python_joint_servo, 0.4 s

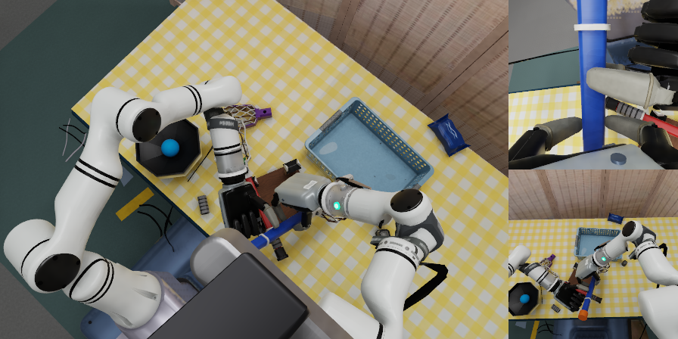R joints 114 -74 -36 -45 -136 78 -258, 324 -19 258, -60 -35 -72, -4 91 -41, 21, tips -10 78 127, -9 123 134, -15 89 80, -33 88 75, -52 93 72. L joints -83 -78 8 -50 155 94 113, 284 -7 286, 6 -92 40, -55 -36 -75, 32, tips -7 74 129, -5 129 137, 5 90 80, 22 91 75, 41 97 72. Camera 210 -18 1110, 17 16 -97, 67 -74 0
right.servo_j([1.983, -1.286, -0.632, -0.792, -2.370, 1.366, -4.502])
right.gripper.move(0.021)
right.move_thumb(-0.010, 0.078, 0.127)
right.move_index(-0.009, 0.123, 0.134)
right.move_middle(-0.015, 0.089, 0.080)
right.move_ring(-0.033, 0.088, 0.075)
right.move_little(-0.052, 0.093, 0.072)
left.servo_j([-1.449, -1.368, 0.135, -0.870, 2.706, 1.636, 1.974])
left.gripper.move(0.032)
left.move_thumb(-0.007, 0.074, 0.129)
left.move_index(-0.005, 0.129, 0.137)
left.move_middle(0.005, 0.090, 0.080)
left.move_ring(0.022, 0.091, 0.075)
left.move_little(0.041, 0.097, 0.072)

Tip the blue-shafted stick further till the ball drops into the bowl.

right.servo_j([1.894, -1.346, -0.658, -0.691, -2.342, 1.427, -4.300])
right.gripper.move(0.000)
left.servo_j([-1.372, -1.135, 0.157, -1.072, 2.708, 1.526, 2.071])
left.gripper.move(0.038)
left.move_index(-0.005, 0.128, 0.137)
